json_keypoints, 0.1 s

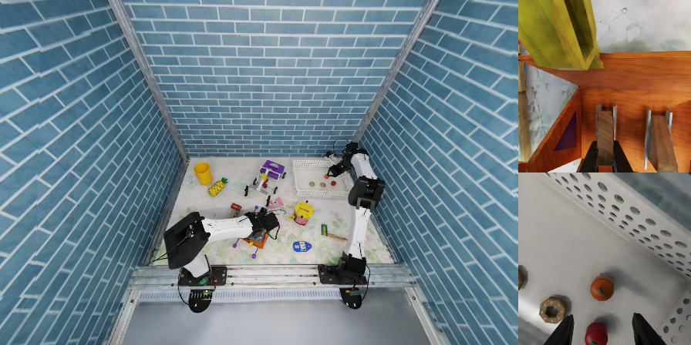R 545 -395 71, 32 20 -93, 54 -84 0, 55. L 186 98 43, 38 9 -92, -41 -88 -26, 13. Camera -138 74 864, 65 -1 -76, -1 -100 1
{"right": {"points": [506.0, -418.7, 181.7, 524.7, -363.3, 70.4, 564.7, -426.3, 70.8]}, "left": {"points": [139.7, 87.2, 153.4, 179.0, 83.6, 38.9, 192.4, 112.4, 47.3]}}

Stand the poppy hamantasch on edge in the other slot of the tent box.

{"right": {"points": [506.1, -418.7, 181.7, 524.2, -362.8, 70.5, 564.8, -426.7, 70.7]}, "left": {"points": [150.6, 110.6, 152.9, 180.9, 89.3, 38.0, 192.6, 112.8, 39.7]}}
